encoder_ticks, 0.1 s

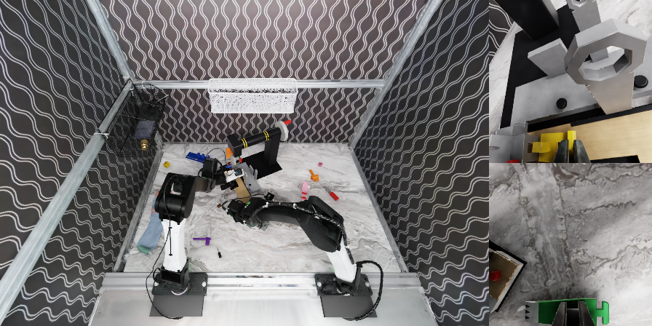R joints 61 123 85 -55 31 96, 262 -14 30, 42 -29 -86, -57 -82 -1, 9. L joints -12 121 65 14 35 57, 473 111 40, 49 -67 -56, -86 -28 -42, 6. Camera -125 62 900, 63 0 -78, 0 -100 0
2738,3444,3011,1421,2401,3145,9,1916,3429,2793,2204,2441,2702,6

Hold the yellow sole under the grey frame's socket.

2741,3455,2998,1454,2404,3154,0,1916,3429,2793,2204,2441,2702,0
